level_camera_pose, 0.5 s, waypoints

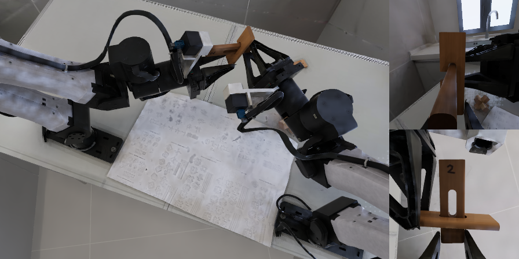R 110 452 347, -55 -17 81, 24 -97 -4, 27. L 64 482 346, 96 -2 28, 28 12 -95, 27. Camera 715, 0 93 38, 100 0 0
R528613337445483581524403496027 L516621337596498528528512405027

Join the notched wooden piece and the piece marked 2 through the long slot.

R526612336443483580524403496000 L516620337596498528528512405000
